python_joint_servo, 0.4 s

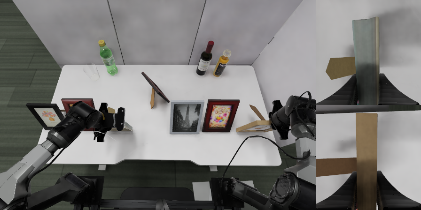R joints -23 82 -63 -13 65 72, 251 -465 194, 14 -25 -96, -99 -1 -15, 18. L joints -30 71 -55 6 64 60, 232 205 193, 21 0 -98, -98 -1 -21, 21. Camera 3 -5 848, 44 2 -90, 3 -100 -1
right.servo_j([-0.397, 1.433, -1.104, -0.219, 1.134, 1.257])
right.gripper.move(0.018)
left.servo_j([-0.516, 1.246, -0.954, 0.111, 1.124, 1.055])
left.gripper.move(0.021)

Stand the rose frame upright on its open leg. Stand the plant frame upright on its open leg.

right.servo_j([-0.401, 1.445, -1.028, -0.225, 1.048, 1.268])
right.gripper.move(0.000)
left.servo_j([-0.519, 1.262, -0.893, 0.115, 1.049, 1.041])
left.gripper.move(0.000)
